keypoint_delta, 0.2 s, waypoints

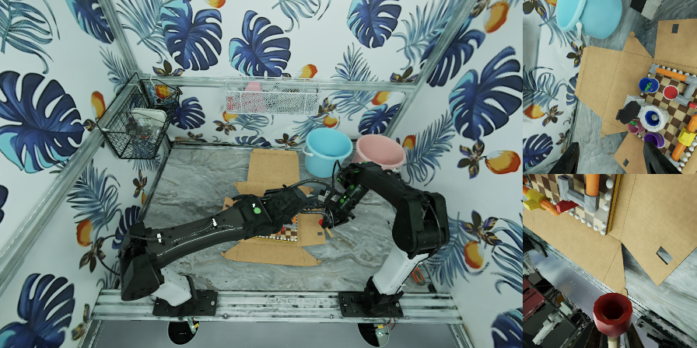R 260 718 367, -51 76 -40, 81 58 8, 19. L 84 591 394, 24 60 76, 23 73 -65, 55. Camera 854, 2 76 64, 100 -3 0

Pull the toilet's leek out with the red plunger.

R475500513483477494471473481 L495493489494510490507503500
